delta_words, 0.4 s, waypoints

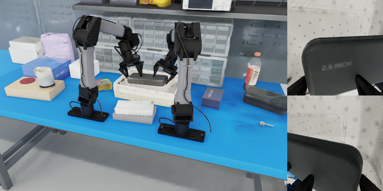R 92 515 1130, -36 92 14, 86 39 -34, 75. L -53 520 1177, 29 95 -13, 89 -32 -32, 80. Camera 635, 0 48 88, 100 0 0

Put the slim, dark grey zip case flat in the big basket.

R left 8 down 46 away 7 tipaway 2 ccw 1 tipleft 1 close 1 L right 12 down 36 near 3 tipaway 1 cw 1 tipright 4 close 1
